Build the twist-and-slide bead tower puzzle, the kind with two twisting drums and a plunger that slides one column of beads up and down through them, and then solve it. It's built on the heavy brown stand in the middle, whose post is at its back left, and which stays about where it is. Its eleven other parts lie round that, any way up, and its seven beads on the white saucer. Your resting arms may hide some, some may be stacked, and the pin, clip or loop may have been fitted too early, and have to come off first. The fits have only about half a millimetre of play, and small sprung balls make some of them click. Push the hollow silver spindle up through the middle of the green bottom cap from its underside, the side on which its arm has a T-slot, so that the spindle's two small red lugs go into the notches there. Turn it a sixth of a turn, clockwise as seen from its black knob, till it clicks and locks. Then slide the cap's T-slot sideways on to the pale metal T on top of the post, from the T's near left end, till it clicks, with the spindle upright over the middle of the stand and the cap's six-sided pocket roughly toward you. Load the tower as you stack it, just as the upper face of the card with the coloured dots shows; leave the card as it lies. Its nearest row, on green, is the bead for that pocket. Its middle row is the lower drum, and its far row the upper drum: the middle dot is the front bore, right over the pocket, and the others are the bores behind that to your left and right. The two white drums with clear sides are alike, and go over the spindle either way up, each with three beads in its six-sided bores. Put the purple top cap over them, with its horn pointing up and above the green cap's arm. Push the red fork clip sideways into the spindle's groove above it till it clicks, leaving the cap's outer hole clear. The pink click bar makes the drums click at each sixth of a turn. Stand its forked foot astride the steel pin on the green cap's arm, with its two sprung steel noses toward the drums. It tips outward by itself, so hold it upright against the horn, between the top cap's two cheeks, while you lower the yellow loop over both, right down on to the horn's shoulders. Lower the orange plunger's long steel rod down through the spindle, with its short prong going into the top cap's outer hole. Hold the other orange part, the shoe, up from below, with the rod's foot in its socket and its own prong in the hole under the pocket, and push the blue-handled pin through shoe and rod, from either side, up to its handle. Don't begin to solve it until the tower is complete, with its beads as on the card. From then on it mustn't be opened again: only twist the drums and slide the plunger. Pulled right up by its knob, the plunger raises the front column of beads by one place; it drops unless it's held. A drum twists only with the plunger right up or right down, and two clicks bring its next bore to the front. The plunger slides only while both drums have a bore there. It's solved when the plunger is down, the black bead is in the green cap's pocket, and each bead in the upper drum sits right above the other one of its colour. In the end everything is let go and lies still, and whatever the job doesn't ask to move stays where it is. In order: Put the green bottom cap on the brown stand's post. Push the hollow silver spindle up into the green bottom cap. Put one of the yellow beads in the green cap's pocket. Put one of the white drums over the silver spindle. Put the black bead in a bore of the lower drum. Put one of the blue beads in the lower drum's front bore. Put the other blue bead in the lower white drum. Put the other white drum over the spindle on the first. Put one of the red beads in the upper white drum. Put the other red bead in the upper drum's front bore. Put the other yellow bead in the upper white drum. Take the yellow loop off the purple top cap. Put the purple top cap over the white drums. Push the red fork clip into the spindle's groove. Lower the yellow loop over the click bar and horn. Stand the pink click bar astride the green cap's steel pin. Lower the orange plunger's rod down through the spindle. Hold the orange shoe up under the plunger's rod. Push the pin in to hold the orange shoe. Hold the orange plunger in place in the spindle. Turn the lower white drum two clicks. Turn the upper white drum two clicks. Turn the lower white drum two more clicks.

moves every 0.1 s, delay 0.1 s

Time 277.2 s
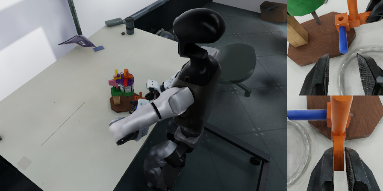C550 R501697407423564500500500600010e578662419 L493689389486548587596528499030e483631325

R499499498
hold
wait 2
L499504507501499500500
L498508513
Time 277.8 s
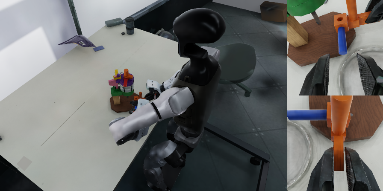C550 R501697406423564499500500600010e578662419 L493689389486548587596528499030e483631325

L496510517502499500500
L494510515
L495507511502499500500
L496505510
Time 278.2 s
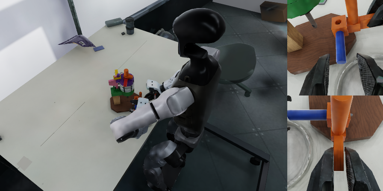C550 R501697406423564499500500600010e578662419 L493692394487547587596528500030e483635329

L496504509
L497503509
L497502507
L498503508
